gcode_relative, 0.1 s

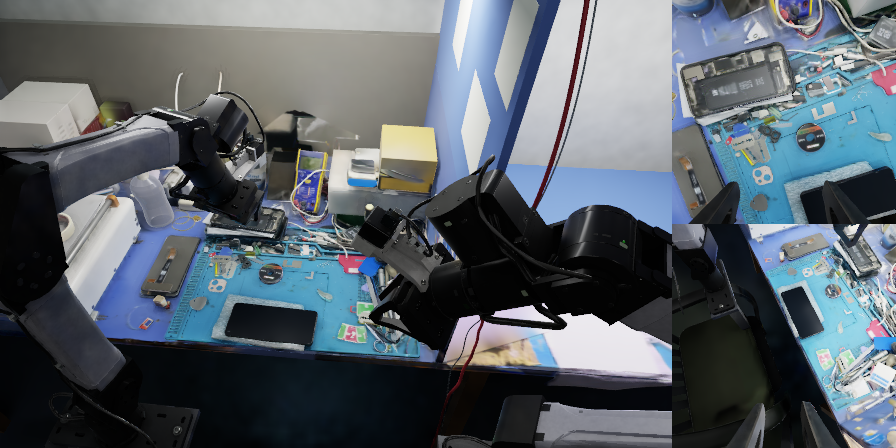R 81 -84 267, 25 65 -72, 93 -38 -1, 28. L 338 177 157, 37 -12 -92, -34 -94 -2, 62. Camera -245 -62 709, 72 8 -69, 11 -99 0

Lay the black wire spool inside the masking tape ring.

T2 G91 G1 X-5.4 Y-2.4 Z-16.3 A0.8 B1.3 C-0.9 S62.3
